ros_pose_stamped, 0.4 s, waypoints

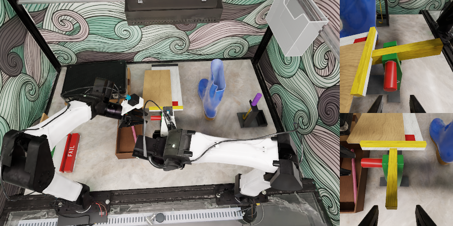R 188 -32 213, 74 -1 -67, -1 -100 1, 45. L 272 60 181, -4 -89 -46, -100 4 1, 32. Camera -124 -23 853, 52 -2 -85, -5 -100 -1
right_pose: {position: {x: 0.1878, y: -0.0321, z: 0.2135}, orientation: {x: 0.914, y: -0.004, z: 0.406, w: 0.006}}
right_gripper: {position: 0.0451}
left_pose: {position: {x: 0.2715, y: 0.0595, z: 0.1807}, orientation: {x: 0.592, y: -0.615, z: 0.358, w: 0.379}}
left_gripper: {position: 0.0320}

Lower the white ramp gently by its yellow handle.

right_pose: {position: {x: 0.2172, y: -0.0258, z: 0.1829}, orientation: {x: 0.915, y: -0.006, z: 0.403, w: 0.011}}
right_gripper: {position: 0.0453}
left_pose: {position: {x: 0.2766, y: 0.0442, z: 0.1727}, orientation: {x: 0.601, y: -0.604, z: 0.361, w: 0.379}}
left_gripper: {position: 0.0307}
